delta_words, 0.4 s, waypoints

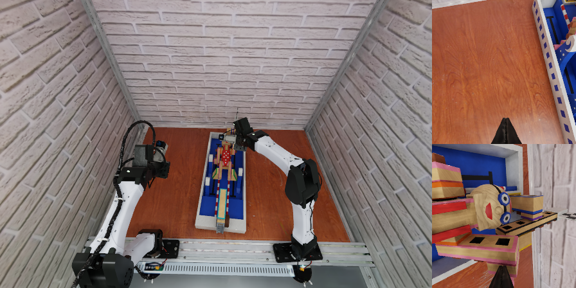R 121 724 611, -13 76 63, 14 -62 77, 0. L -226 674 418, 13 76 63, 98 0 -20, 0. Camera 890, 1 78 63, 100 -1 0

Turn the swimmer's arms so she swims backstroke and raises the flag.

R right 7 down 25 away 39 tipnear 2 cw 1 tipleft 1 L down 3 away 3 tipnear 1
